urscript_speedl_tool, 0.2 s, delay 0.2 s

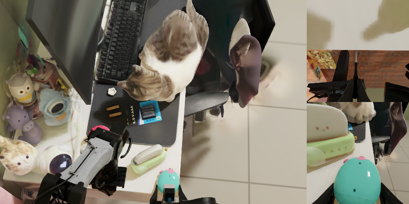R 47 1206 280, 1 30 95, 100 0 -1, 68. L -132 1159 262, -2 95 -32, 100 -1 -9, 8. Camera 1219, 0 90 44, 100 0 0

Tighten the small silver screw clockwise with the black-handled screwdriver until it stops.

speedl(in_tool([0.000, 0.000, 0.000, 0.00, 0.00, 0.00]), a=5) # right
rq_move(85) # right
speedl(in_tool([0.000, 0.000, 0.000, -0.02, 0.00, 0.01]), a=5) # left
rq_move(239) # left
